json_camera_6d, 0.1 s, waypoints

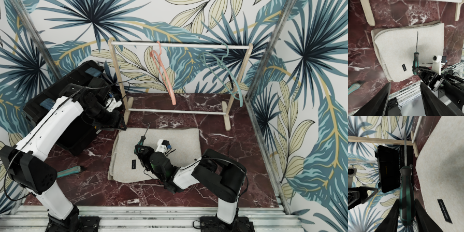R -158 150 854, -67 -43 60, 15 72 68, 27. L -234 51 797, 34 50 80, 93 -4 -37, 58. Camera 884, 1 -63 -77
{"right": {"position": [-0.158, 0.150, 0.854], "rotation": [0.724, -0.551, 0.415, 0.154, 0.716, 0.681], "gripper": 0.027}, "left": {"position": [-0.234, 0.051, 0.797], "rotation": [0.153, -0.865, 0.477, 0.928, -0.041, -0.371], "gripper": 0.058}}

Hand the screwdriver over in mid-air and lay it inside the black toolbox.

{"right": {"position": [-0.203, 0.131, 0.823], "rotation": [0.691, -0.556, 0.462, -0.012, 0.630, 0.776], "gripper": 0.000}, "left": {"position": [-0.222, 0.068, 0.810], "rotation": [0.175, -0.854, 0.490, 0.917, -0.040, -0.397], "gripper": 0.058}}
